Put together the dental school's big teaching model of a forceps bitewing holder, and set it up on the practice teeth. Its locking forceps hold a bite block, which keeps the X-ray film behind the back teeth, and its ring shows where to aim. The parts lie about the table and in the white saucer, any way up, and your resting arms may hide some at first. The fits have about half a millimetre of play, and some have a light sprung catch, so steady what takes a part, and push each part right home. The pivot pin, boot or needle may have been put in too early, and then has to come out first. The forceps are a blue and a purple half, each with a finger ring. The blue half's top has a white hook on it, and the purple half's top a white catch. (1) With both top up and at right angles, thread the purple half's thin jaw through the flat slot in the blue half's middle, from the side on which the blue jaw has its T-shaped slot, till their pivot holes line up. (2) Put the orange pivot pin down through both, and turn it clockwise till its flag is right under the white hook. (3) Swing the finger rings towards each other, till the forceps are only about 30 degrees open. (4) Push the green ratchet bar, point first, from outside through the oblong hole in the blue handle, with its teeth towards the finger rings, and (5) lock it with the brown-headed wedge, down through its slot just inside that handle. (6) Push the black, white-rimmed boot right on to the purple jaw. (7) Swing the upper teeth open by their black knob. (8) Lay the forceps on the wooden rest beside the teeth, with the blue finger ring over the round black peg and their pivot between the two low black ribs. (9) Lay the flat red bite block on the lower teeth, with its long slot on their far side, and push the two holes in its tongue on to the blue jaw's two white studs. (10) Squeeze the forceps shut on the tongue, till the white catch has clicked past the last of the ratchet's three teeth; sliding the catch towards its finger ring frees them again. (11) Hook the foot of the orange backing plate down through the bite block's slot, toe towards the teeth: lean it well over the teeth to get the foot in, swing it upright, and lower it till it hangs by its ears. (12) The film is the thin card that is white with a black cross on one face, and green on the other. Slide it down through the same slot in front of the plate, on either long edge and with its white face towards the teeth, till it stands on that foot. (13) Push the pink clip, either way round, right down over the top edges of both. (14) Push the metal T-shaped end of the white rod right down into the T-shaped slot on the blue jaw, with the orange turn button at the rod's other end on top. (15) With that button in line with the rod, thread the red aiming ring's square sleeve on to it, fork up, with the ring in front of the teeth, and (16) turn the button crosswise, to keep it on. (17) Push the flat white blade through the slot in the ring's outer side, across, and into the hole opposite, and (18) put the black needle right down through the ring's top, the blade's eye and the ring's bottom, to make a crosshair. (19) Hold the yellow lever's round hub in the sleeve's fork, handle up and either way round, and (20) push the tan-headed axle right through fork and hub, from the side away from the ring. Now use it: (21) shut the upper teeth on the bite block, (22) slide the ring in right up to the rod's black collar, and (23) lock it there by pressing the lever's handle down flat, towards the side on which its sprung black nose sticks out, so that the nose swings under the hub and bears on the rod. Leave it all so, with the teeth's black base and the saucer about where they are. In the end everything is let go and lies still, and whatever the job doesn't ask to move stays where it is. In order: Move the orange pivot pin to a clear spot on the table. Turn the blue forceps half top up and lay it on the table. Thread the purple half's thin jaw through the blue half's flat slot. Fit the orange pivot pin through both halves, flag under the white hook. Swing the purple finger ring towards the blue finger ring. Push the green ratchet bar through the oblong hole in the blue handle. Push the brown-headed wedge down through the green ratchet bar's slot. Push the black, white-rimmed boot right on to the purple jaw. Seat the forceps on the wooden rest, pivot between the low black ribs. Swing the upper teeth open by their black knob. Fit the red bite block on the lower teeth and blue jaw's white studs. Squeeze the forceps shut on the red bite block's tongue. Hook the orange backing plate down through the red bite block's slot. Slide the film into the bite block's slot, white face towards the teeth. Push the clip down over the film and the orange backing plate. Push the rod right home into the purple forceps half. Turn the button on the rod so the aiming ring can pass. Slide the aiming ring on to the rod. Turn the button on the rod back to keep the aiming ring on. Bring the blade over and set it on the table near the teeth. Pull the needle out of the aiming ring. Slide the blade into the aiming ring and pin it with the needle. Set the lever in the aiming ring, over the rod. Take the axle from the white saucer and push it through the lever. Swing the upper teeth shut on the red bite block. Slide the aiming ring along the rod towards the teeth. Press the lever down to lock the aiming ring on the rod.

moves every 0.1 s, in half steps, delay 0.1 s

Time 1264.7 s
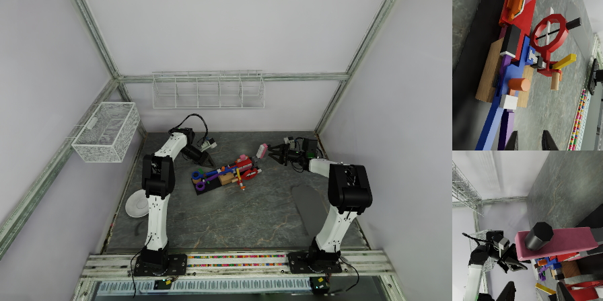C551 R558683396411520541515598484037 L479689380574564481543432440022

R519500519476488527500
R523502527477488528500
R520502520484492521500
R516502515488490519500
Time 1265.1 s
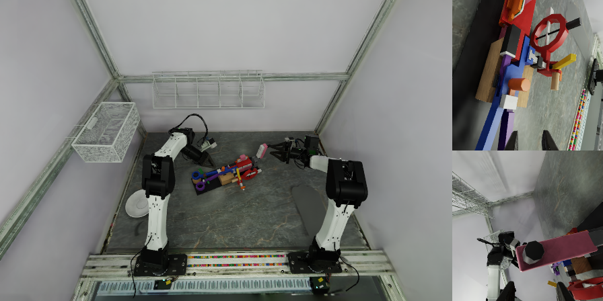C551 R561683399409515538504596473037 L479689380574564481543432440022

R513500513489490517500
R514500519492492516500
R517504518490492515500
R516504512494492513500
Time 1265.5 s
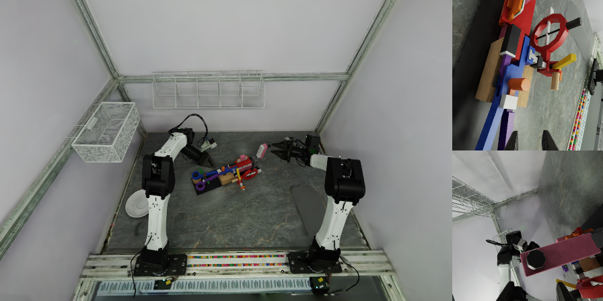C551 R562682401407511536499594467037 L479689380574564481544432441022

R515504514495494511500
R516508512496494509500
R515510514497494508500
R512510510498494506500
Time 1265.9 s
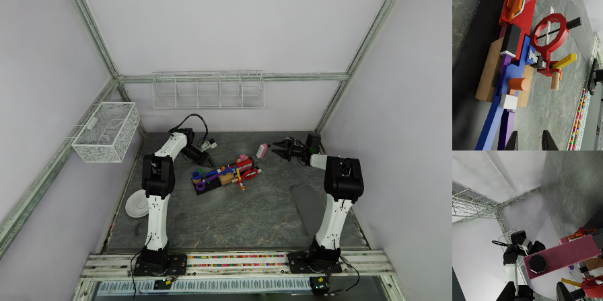C551 R563682402407509535495593464037 L479689380574564481544432441022

R510508506501494506500
R508508503502494504500
R508508503502496504500
R508510503
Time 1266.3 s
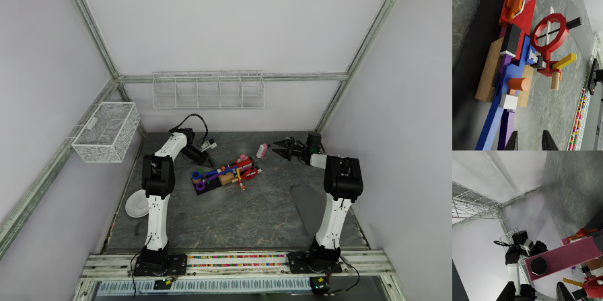C551 R564682403407508535494593464037 L479689380574564481544432441022

R508512503
R506512502
R503506502
hold
